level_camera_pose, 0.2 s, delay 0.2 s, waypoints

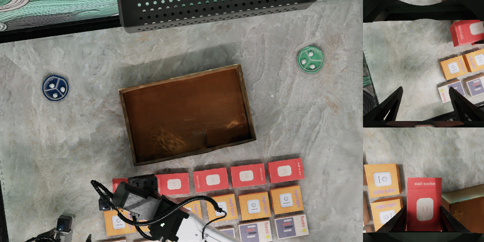R -120 1192 -131, -38 92 14, -5 -17 98, 57. L -279 1156 -242, 9 89 46, 98 -1 -17, 90. Camera 1273, 0 100 4, 100 0 0
R470798217462592514495483598057 L430789190509589546598499483090

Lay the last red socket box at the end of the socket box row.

R469802216458590511489483598045 L430789190509589545598499483091
